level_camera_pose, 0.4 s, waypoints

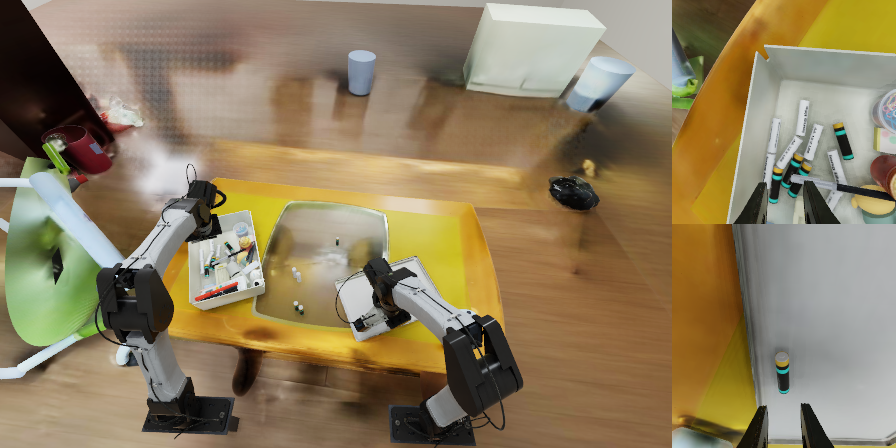R 189 835 309, 21 97 8, -41 1 91, 23. L -408 742 532, -37 87 34, 87 18 46, 25. Camera 887, 2 79 62, 100 -2 0
R547709327521597508459501591023 L398685383463587534587518546025

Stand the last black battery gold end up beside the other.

R547718327521597507459502591023 L398685383463587534587518547024
